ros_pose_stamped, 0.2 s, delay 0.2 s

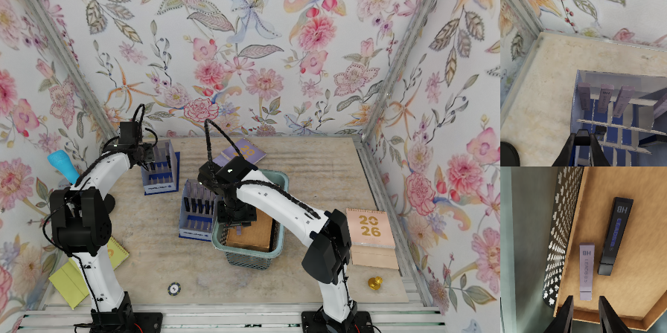R 229 -22 182, 2 0 -100, 8 -100 0, 24. L 540 351 145, 64 24 -73, 26 -96 -9, 13. Camera -123 -61 884, 63 0 -78, 0 -100 -1
right_pose: {position: {x: 0.2290, y: -0.0217, z: 0.1823}, orientation: {x: 0.999, y: 0.038, z: 0.008, w: 0.002}}
right_gripper: {position: 0.0243}
left_pose: {position: {x: 0.5399, y: 0.3505, z: 0.1449}, orientation: {x: -0.923, y: -0.106, z: -0.358, w: 0.090}}
left_gripper: {position: 0.0128}

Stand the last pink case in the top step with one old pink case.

right_pose: {position: {x: 0.2264, y: -0.0207, z: 0.1670}, orientation: {x: 0.999, y: 0.035, z: -0.005, w: -0.002}}
right_gripper: {position: 0.0244}
left_pose: {position: {x: 0.5386, y: 0.3488, z: 0.1152}, orientation: {x: -0.929, y: -0.106, z: -0.344, w: 0.089}}
left_gripper: {position: 0.0077}
